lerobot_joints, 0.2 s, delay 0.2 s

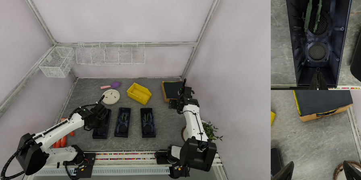R joints -12 72 62 -50 1 0, 304 -372 164, 47 -12 -88, -22 -98 1, 91. L joints -37 72 52 -62 -6 -36, 188 185 98, 16 1 -99, -1 -100 -1, 3. Camera -121 -68 877, 63 0 -78, -1 -100 -1
{"right_j1.pos": -11.9, "right_j2.pos": 72.1, "right_j3.pos": 61.6, "right_j4.pos": -50.0, "right_j5.pos": 1.0, "right_j6.pos": 0.1, "right_grip.pos": 99, "left_j1.pos": -36.7, "left_j2.pos": 71.8, "left_j3.pos": 51.5, "left_j4.pos": -62.0, "left_j5.pos": -6.0, "left_j6.pos": -35.7, "left_grip.pos": 3}

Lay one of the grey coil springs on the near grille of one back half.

{"right_j1.pos": -11.9, "right_j2.pos": 72.1, "right_j3.pos": 61.6, "right_j4.pos": -50.0, "right_j5.pos": 1.0, "right_j6.pos": 0.1, "right_grip.pos": 100, "left_j1.pos": -35.1, "left_j2.pos": 76.0, "left_j3.pos": 45.0, "left_j4.pos": -51.5, "left_j5.pos": -5.5, "left_j6.pos": -33.6, "left_grip.pos": 0}
